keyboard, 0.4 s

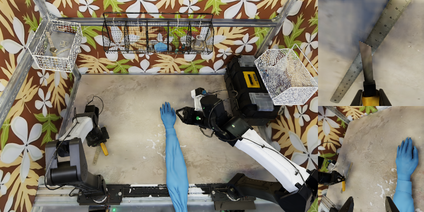R 104 670 399, -59 57 57, 78 59 23, 38. L -284 897 349, 2 100 -1, 90 -2 44, 21. Camera 943, 1 84 54, 100 -1 0

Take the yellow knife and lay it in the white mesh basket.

R> a41 f1 w3 L> d34 r42 w16 i3 e4 l5 x6
